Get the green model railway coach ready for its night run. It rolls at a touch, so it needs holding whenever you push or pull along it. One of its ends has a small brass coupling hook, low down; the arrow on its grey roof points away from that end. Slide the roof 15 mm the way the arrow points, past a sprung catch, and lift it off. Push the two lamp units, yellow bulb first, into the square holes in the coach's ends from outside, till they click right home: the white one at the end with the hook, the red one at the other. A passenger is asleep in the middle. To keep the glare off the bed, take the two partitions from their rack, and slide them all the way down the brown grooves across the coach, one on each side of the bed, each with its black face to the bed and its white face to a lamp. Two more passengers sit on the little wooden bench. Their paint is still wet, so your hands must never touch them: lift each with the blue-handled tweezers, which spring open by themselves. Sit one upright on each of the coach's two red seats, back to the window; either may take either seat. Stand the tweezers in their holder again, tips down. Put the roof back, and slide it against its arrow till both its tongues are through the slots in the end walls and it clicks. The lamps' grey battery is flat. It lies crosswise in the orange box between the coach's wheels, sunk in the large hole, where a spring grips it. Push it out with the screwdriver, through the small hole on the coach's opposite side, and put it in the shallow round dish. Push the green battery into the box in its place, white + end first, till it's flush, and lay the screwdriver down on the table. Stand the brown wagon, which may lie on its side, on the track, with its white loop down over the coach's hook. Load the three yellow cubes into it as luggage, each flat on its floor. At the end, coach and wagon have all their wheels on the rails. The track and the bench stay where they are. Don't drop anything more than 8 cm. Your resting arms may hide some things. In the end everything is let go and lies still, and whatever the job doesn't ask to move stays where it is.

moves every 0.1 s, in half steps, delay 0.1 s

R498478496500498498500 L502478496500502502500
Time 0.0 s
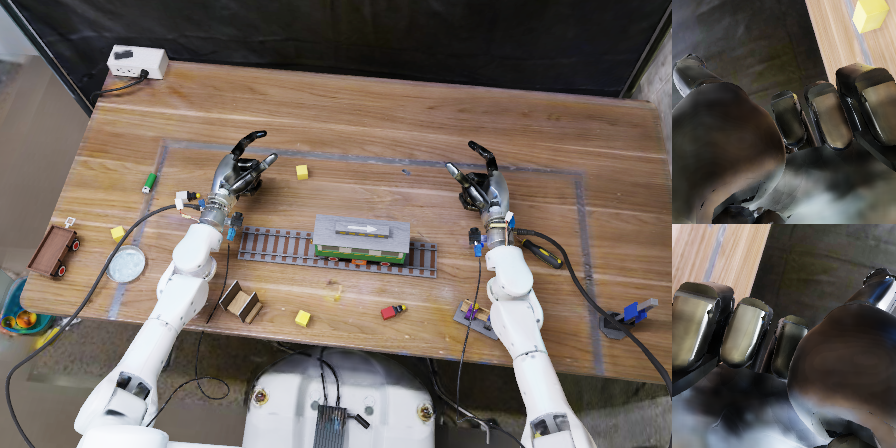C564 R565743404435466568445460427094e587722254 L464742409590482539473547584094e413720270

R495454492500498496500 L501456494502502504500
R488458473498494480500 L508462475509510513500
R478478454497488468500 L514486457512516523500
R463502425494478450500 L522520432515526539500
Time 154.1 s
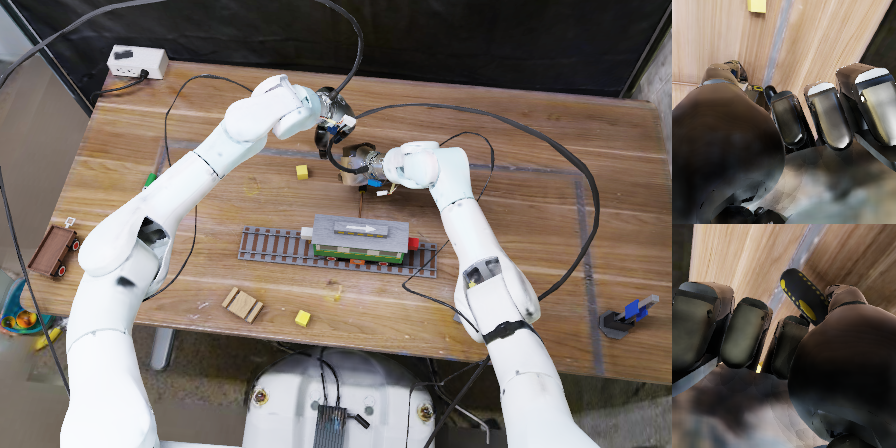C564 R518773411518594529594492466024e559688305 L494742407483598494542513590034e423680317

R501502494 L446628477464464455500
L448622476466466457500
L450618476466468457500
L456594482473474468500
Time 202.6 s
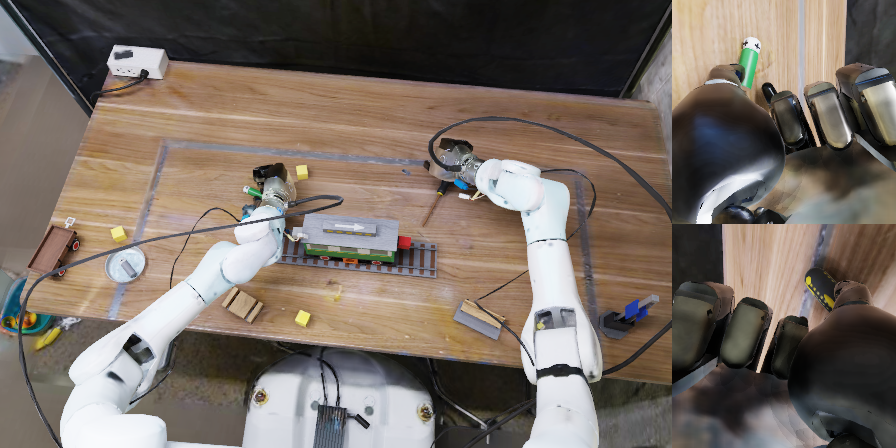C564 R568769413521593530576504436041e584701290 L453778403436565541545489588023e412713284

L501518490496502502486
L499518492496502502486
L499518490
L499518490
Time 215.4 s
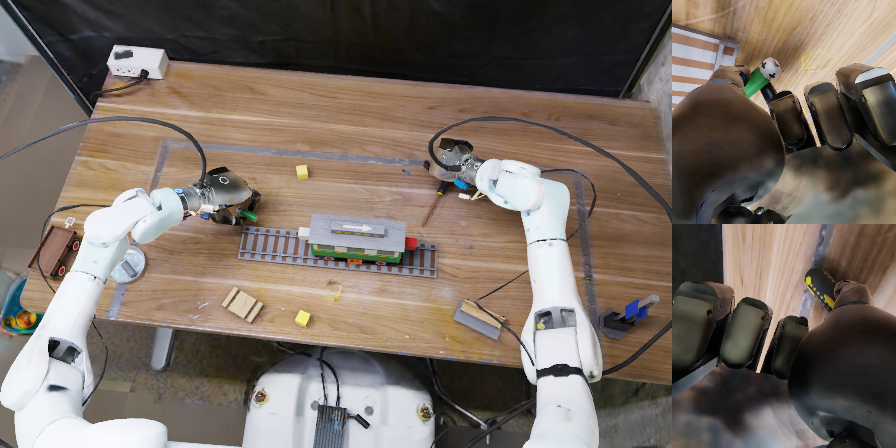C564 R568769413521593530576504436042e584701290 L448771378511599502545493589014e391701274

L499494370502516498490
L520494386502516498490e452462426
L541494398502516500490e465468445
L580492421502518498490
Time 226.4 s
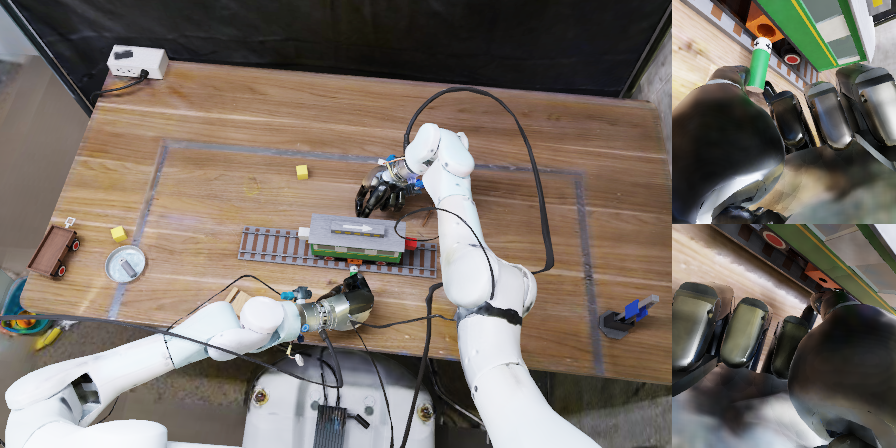C564 R513770381439557444497429430000e555679309 L509775343511557581599494490014e393706272

R501526492500498500500 L499498514498502500490
R499520486 L501500512
R499514484 L501500510
R499510484 L499500510
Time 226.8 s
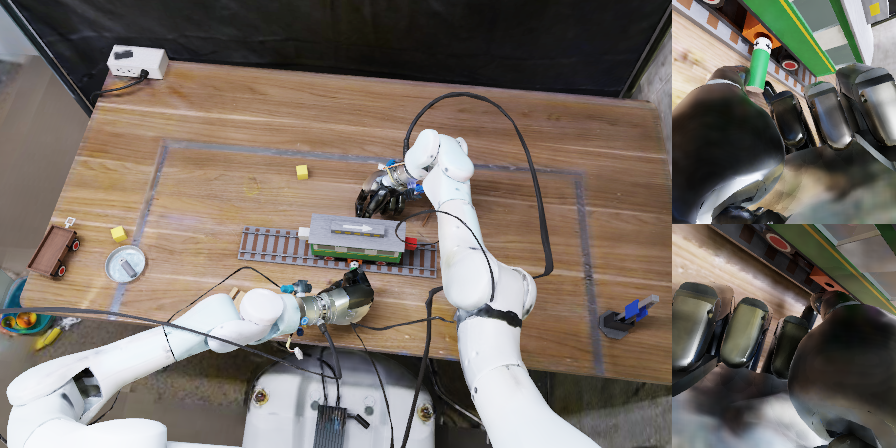C564 R513773379439556444498428430000e556679310 L509774346512557581599494490014e394706273

R501506486e542432524 L499502506
R503500494e536436521 L501502508
R504486500 L501502512
R504496502 L501500510
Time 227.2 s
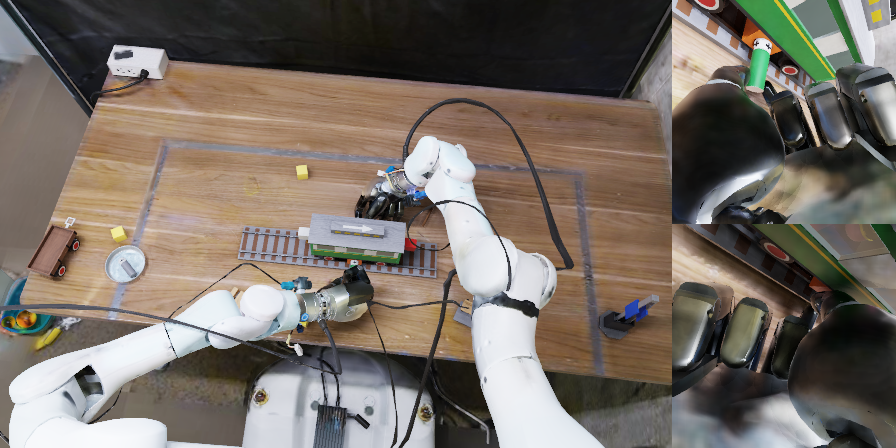C564 R513774377439556444498428430000e560673312 L509775347512558581599495489014e394706274

R500500500 L501498506
hold
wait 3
R500500498 L501498510
R500500496 L499498516
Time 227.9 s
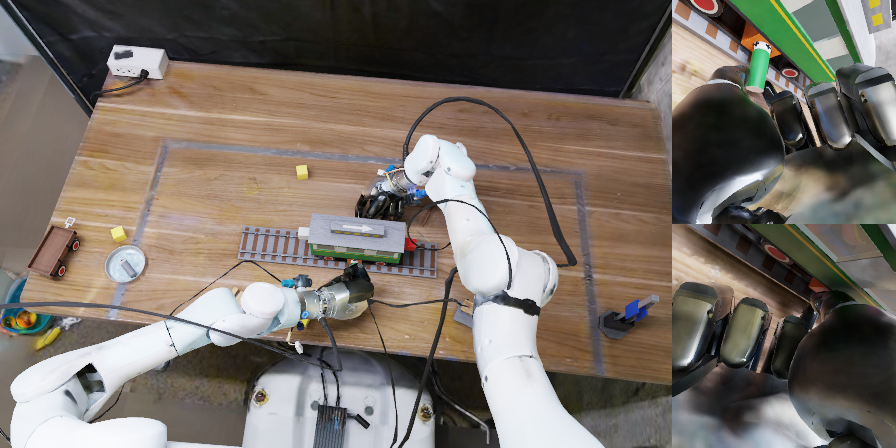C564 R512774377440557444498429430000e560672312 L509775348512558580599495489014e395706275

R502500496 L500498520500502500490
L499498514
L499498514500500500508
L499498514
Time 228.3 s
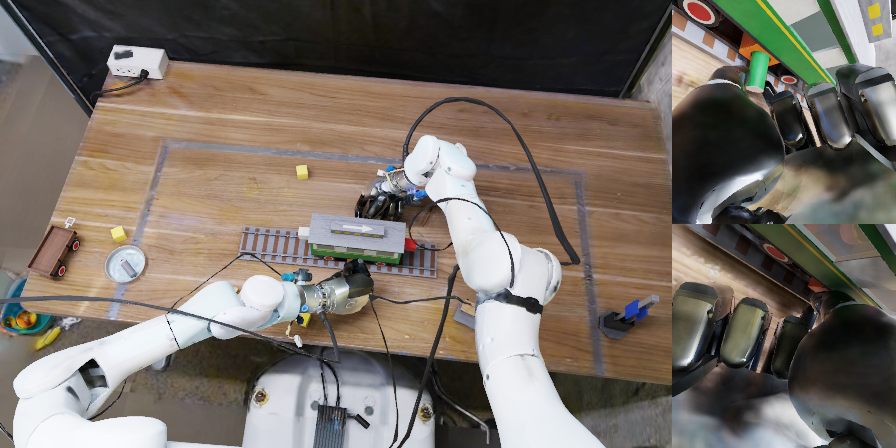C564 R513774377439557444498429430000e561671312 L509775351513558580599494488014e396706276

L500498518
L497498516
L497496512
L497496508
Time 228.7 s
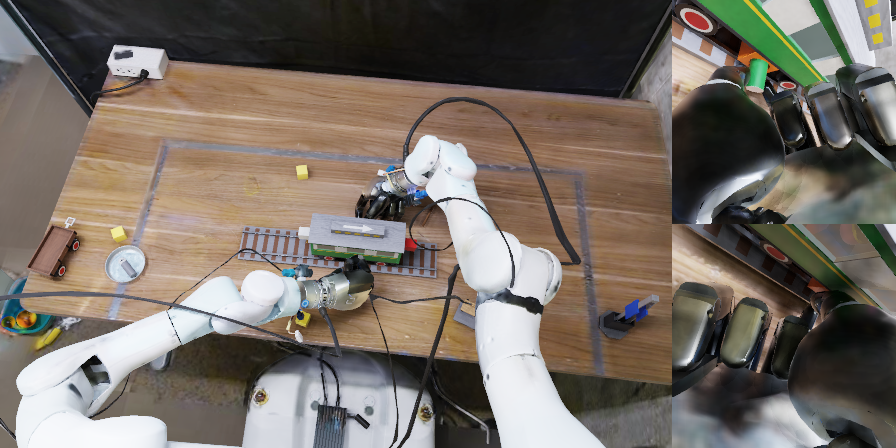C564 R513774377439557444498429430000e561671312 L509774353513559580599494488014e396706277

L499498506
L499498506
L499498506
L499498506
L498498504
L498498504
L498498504
L498498502
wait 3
L498498502500500500518
L498498500500500500518
L498502482500502500509
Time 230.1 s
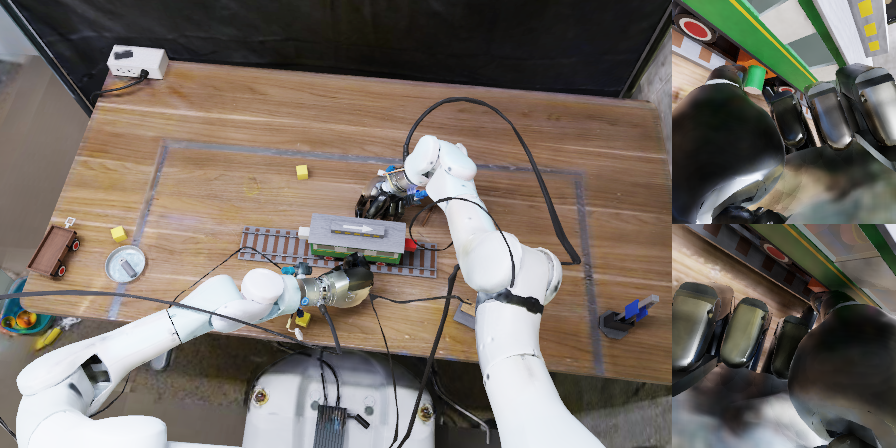C564 R513774377440557444498429430000e561671312 L508773355512557581599494489025e396706277

L501510460
L500512452
L500514450
L501512464
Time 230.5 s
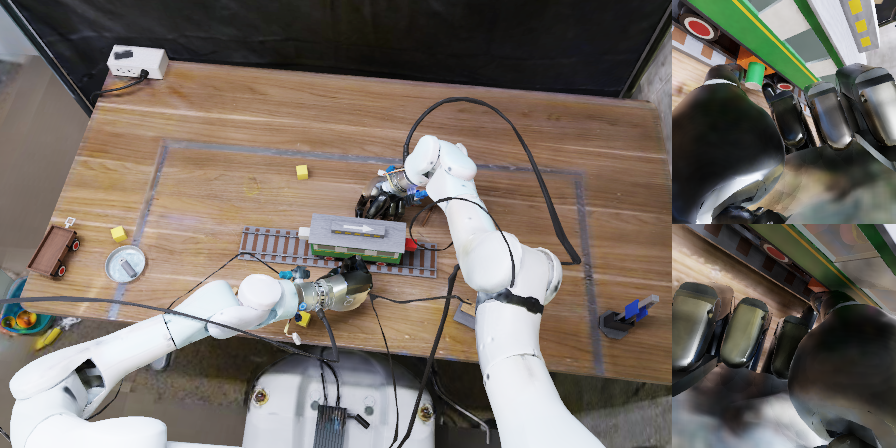C564 R513774377440557444498429430000e561671312 L508772351512556582599494489026e394705275

L504512474
L502514478504502500472
L502518476512502499472
L503524470504502500494
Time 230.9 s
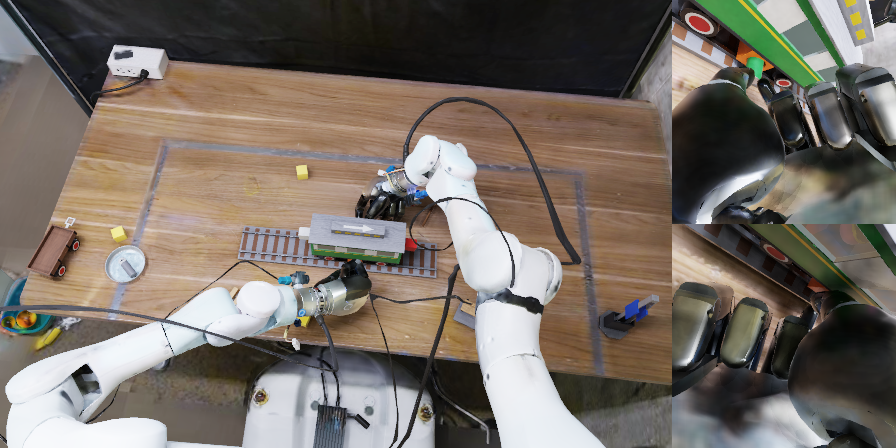C564 R513774377440557444498429430000e561671312 L507772350513551585599495488000e394705274

L504522472
L503514494
L504512504
L505510510
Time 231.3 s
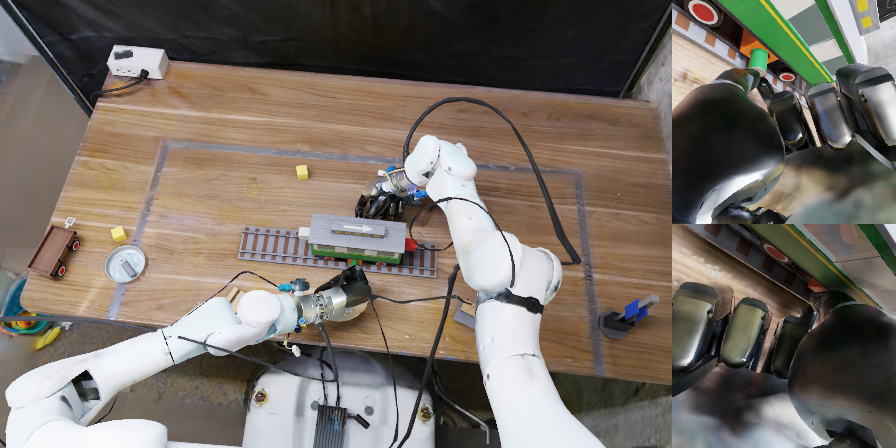C564 R513774377440557444498429430000e561671312 L508774350513551585599495488000e394706273

L504508504
L504508502
L504510502
L504510504
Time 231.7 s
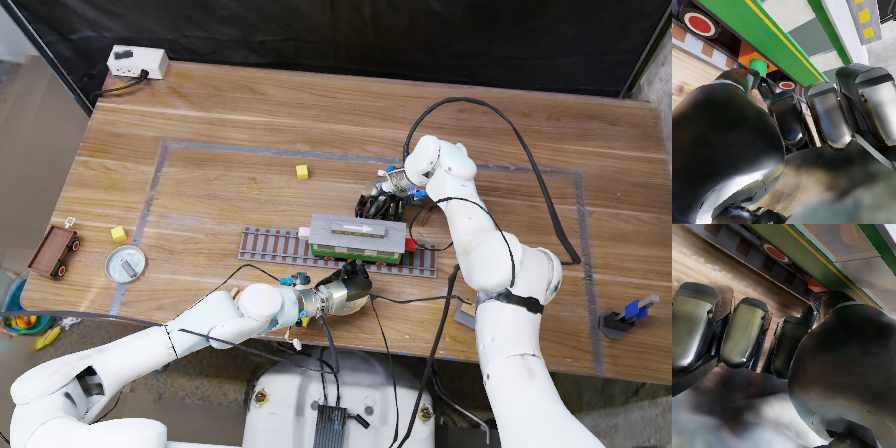C564 R513774377440557444498429430000e561671312 L508774352513551585599495488000e395706274

L504510504
L504508502
L502508500
L501508494
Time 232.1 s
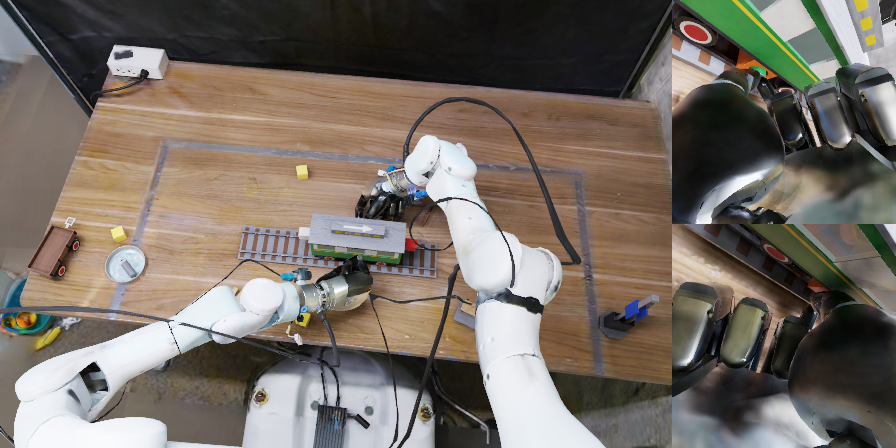C564 R513774377440557444498429430000e561671312 L509774354513551585599495488000e396707275

L501508492
L501508492
L501508492
L501508492
L501506492
L503504492
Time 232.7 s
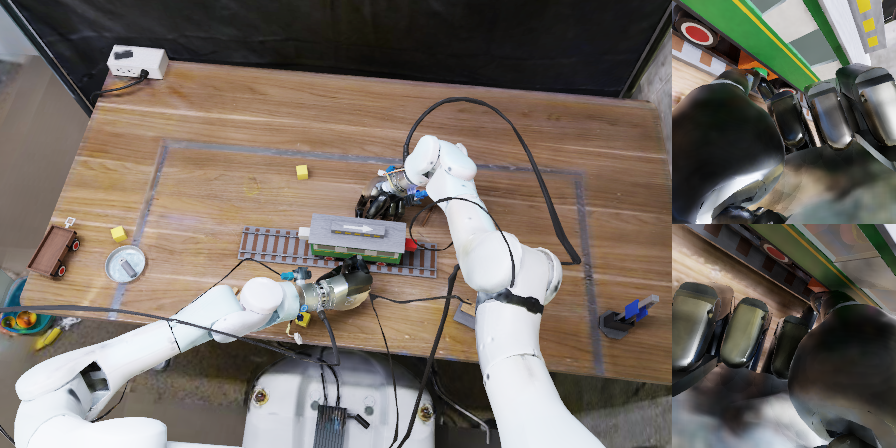C564 R513774377440557444498429430000e561671312 L508774354513552584599495488000e396707275

L503504494
L502502496
L502502496
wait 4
L501500506
L503500510
L503500510
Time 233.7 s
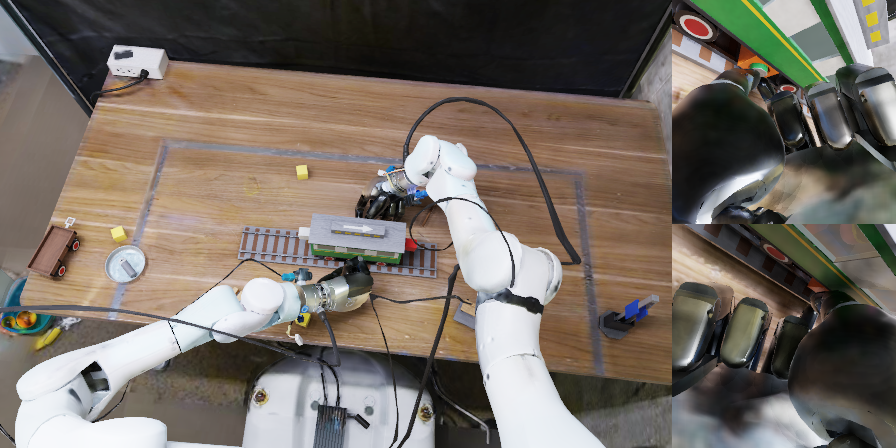C564 R513774377440557444498429430000e561671312 L509775354513553584599495488000e396707275

L501498506
L500498504
L500498504
L500498504
L500498504
L498498504
L498498504
L501498506
L501498510
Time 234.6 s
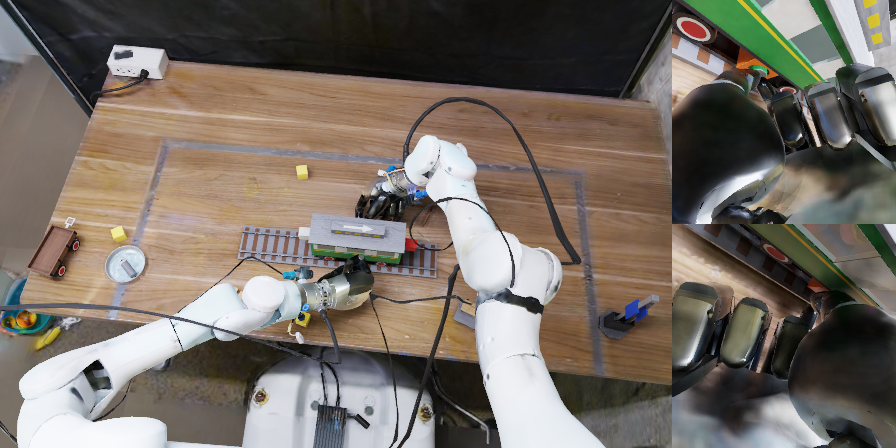C564 R513774377440557444498429430000e561671312 L509775355513553584599495488000e397707276

L501498508
L500500504
hold
hold
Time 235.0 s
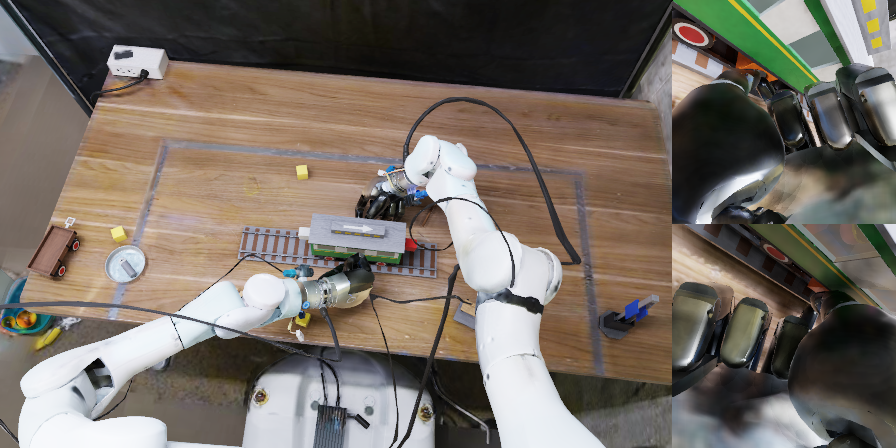C564 R513774377440557444498429430000e560673312 L510775355513553584599495487000e397707276

R501494514
R502488528
R499490536e462558479
R496494526508504499500
R497496514
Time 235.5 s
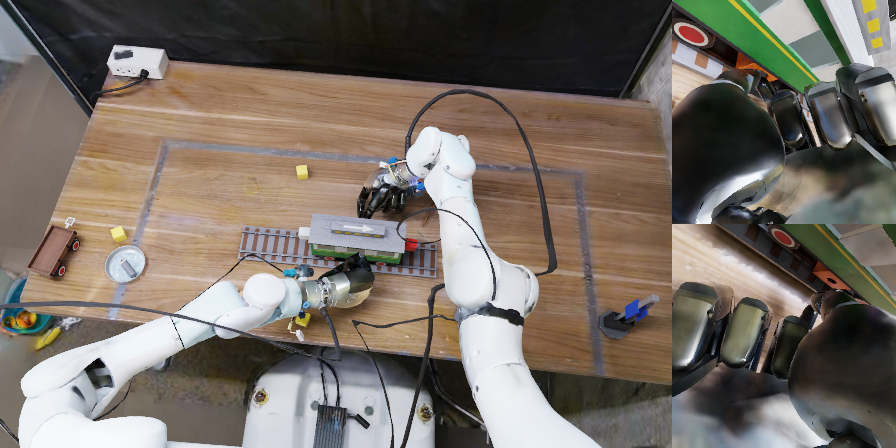C564 R514772381439558445497430429000e556679309 L510775356513553584599495487000e397707276

R499494510
R499496506
R501496506
R500498504
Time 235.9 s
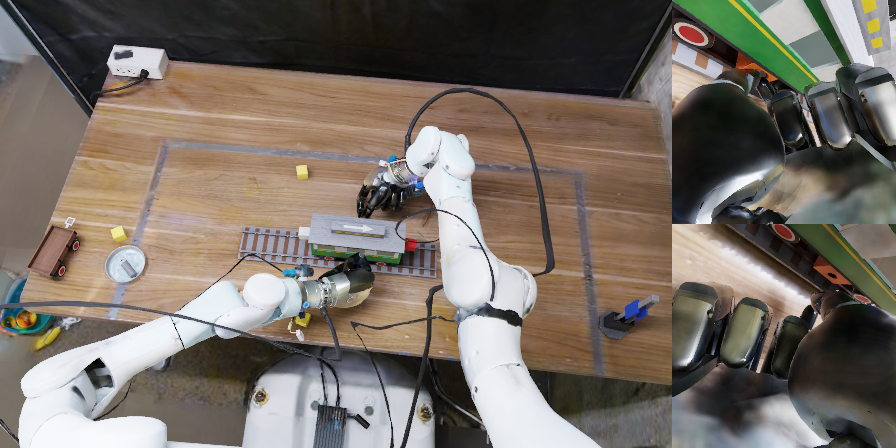C564 R514772382439558446497430428000e555680309 L510775356513553584599495488000e397707276

R500498504
hold
hold
hold
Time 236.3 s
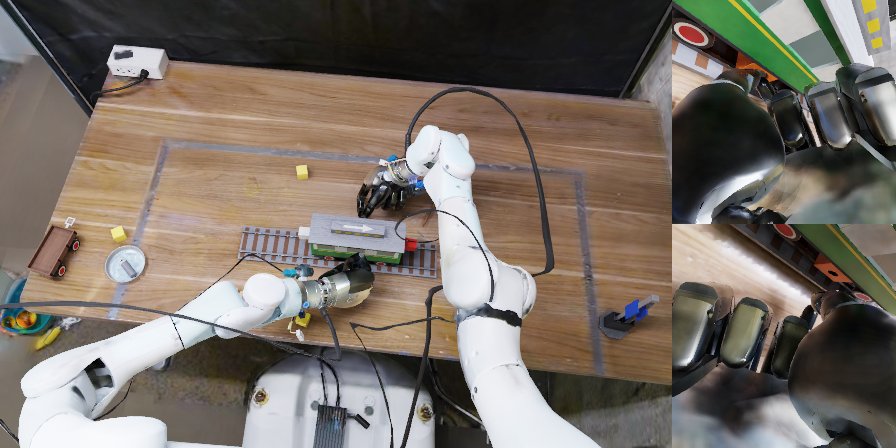C564 R514771382439559447496431428000e553684307 L510775356513553584599495488000e396707276

hold
R523490510512500497540 L496494474
R546482520524500494540 L494488448
R577478528539500489540e454632414 L495484438
R596476524549500486524 L499484442
R592480514541498484514 L491482467498498498500
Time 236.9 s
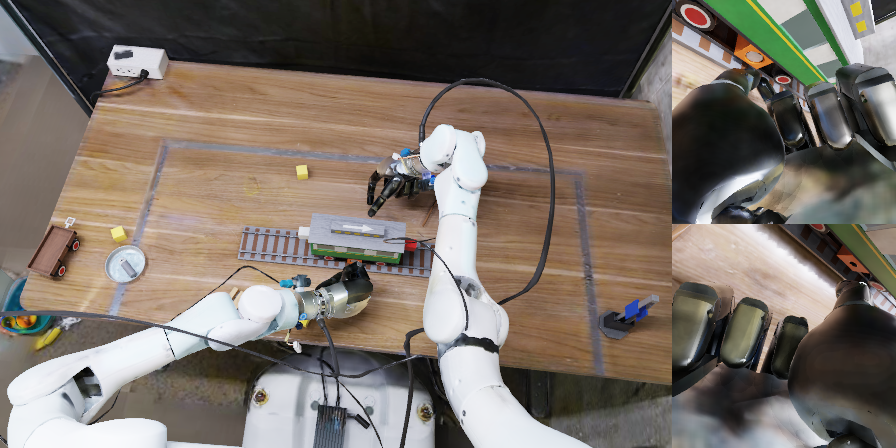C564 R526764389443573462494450414053e549698298 L508771348513552584599495488000e393705272

R575486504529498487505 L485482485498494496500
R560484501523496490500e531542463 L450488500497478488500
R558478503523494490500e541538466 L422494503496464480500
R584470497529488482500 L388504502492452475500
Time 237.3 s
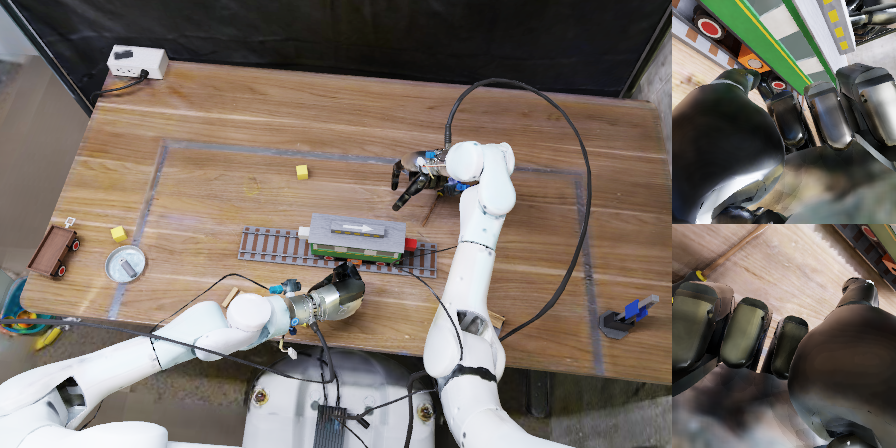C564 R537759390449582475494467406057e551709289 L499767349505552585599486503000e387701266

R604456493536482477500 L373504499489446471500
R615442484540476475500 L364502502491442471500
R618440476540474475500e584532453 L365504499491442469500
R618440468534474473500e594522454 L365506499489442469500
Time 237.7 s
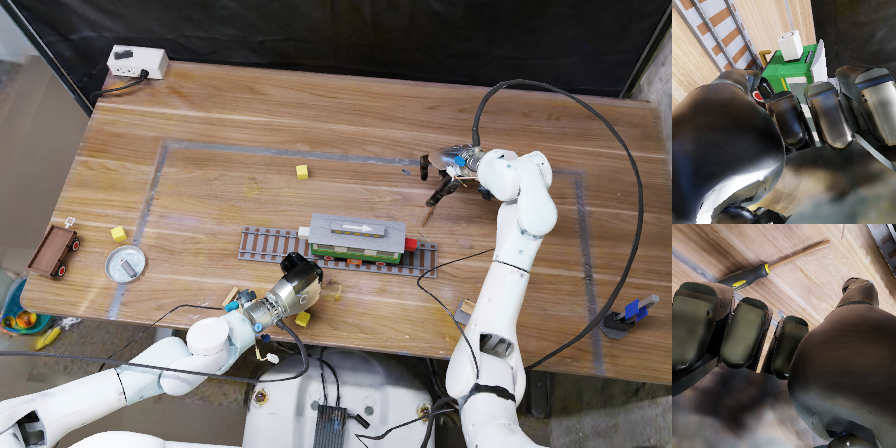C564 R556747388464593492508494400057e562715282 L474765352484558580584465541000e380695254

R615444460529472469500 L364506502489442469500
R588454468522478476500 L366502503491442469500
R570466476517486483500 L366500505491442469500
R537484487509492491500e558496473 L366498507491442469500
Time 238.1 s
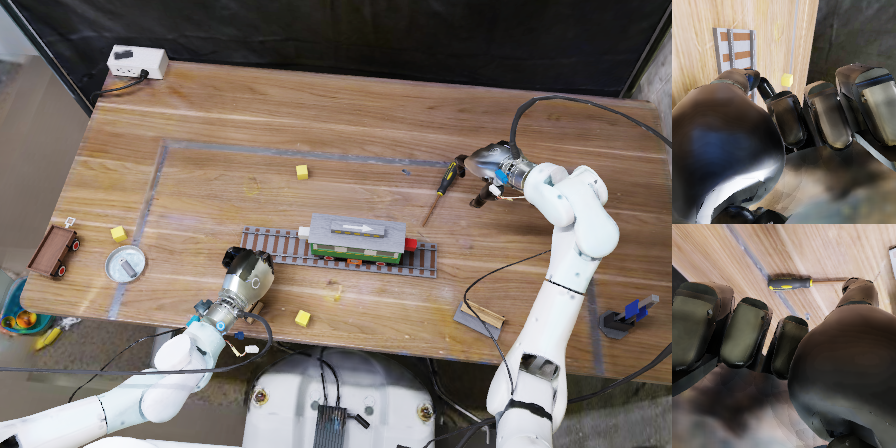C564 R572738382479598503524509403057e576716275 L446765354468568566549453573000e377692247

R518496496e550496478 L366494509491442471500
R510508495 L370492509493442470500
R504504498 L372488511493442468500e502504474
L373488513493442468500e504508474
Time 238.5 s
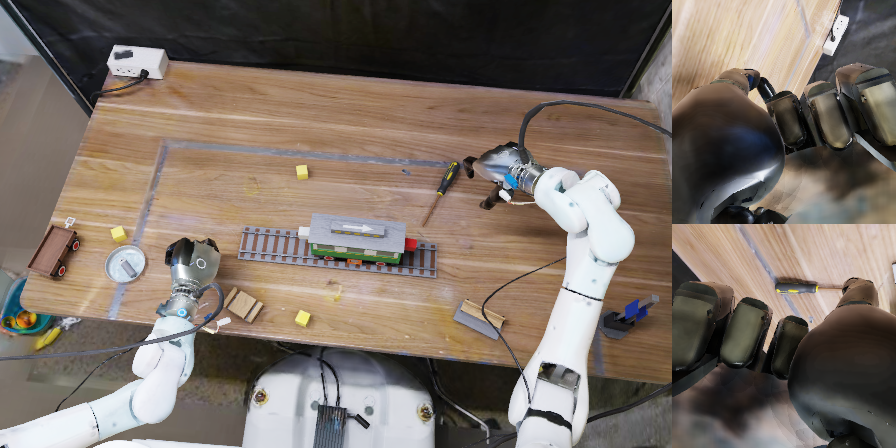C564 R574737382480598504525509404057e583716272 L419764357461580545504452588000e377691243

Re527494490 L369484515495440468500
Re533492487 L367482517495440468515
R506504497 L367482519495442468515
R500504498 L366478524495442470528
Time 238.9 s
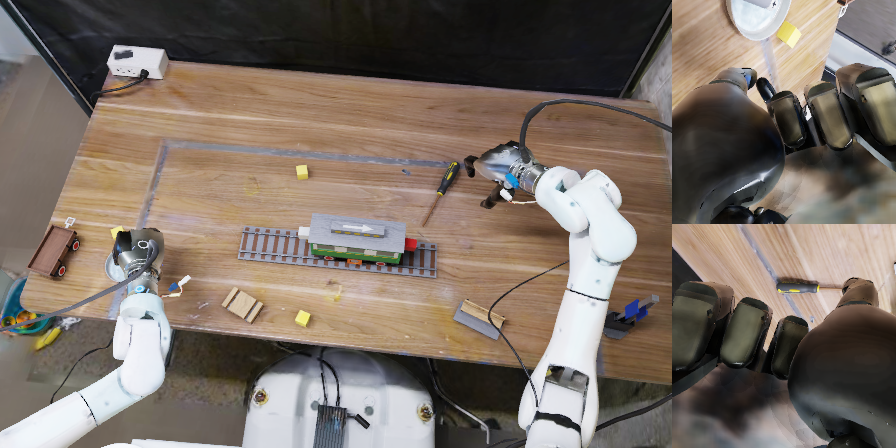C564 R574737382481598505525510404057e586715271 L393763359466591524457462582011e378693242

L364480524495440470518
Re529492487 L364474528497440470527
Re533490487 L362474528497440470520
R506502497 L366474528497440470528e515518561
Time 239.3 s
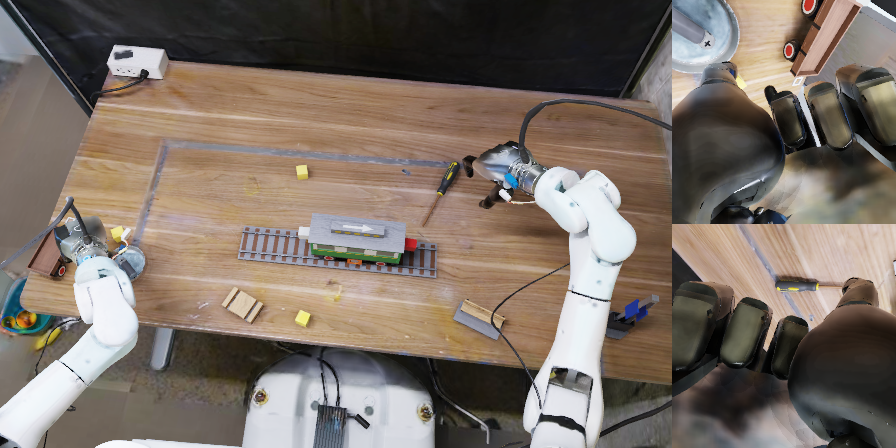C564 R574737382480598505525510404057e587715270 L366762362481598507421480558045e380696248

L368476529498442472520e516512575
L398480525498454478518
Re523490492 L423482521501466484510
Re523490492 L465492511499484490505
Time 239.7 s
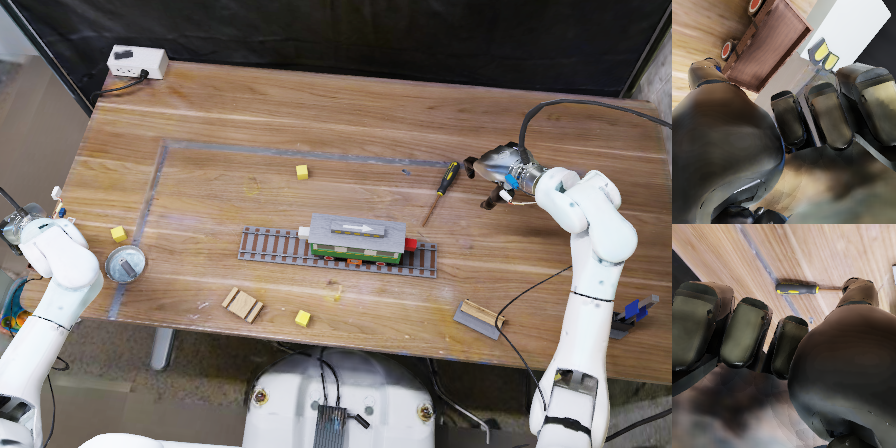C564 R574737382480598505525510404057e590714270 L345758366495600501404495529070e382697258

R504502498 L488496505
R498502500
L504504500
L502504498
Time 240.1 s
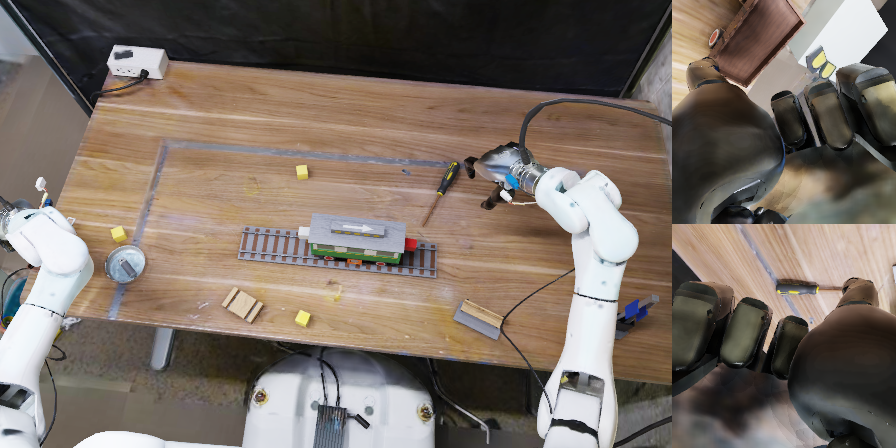C564 R574737382481598505525510404057e591713269 L344758366497600501404497526071e382696261

hold
hold
hold
hold
